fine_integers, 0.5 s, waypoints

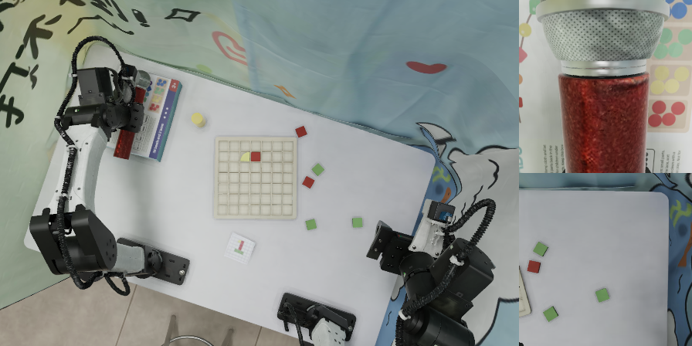R 277 -269 308, 48 2 -88, 4 -100 0, 94. L 355 380 68, 26 3 -97, 7 -100 -2, 35. Camera 272 18 1034, 4 1 -100, 31 -95 0
27705,-26898,30787,-30303,-537,-7805,9400,35504,38002,6767,-30864,-1009,-4095,3495

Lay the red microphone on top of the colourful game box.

27700,-26897,30801,-30303,-538,-7811,9400,36041,37953,5692,-31150,-545,-4259,2424
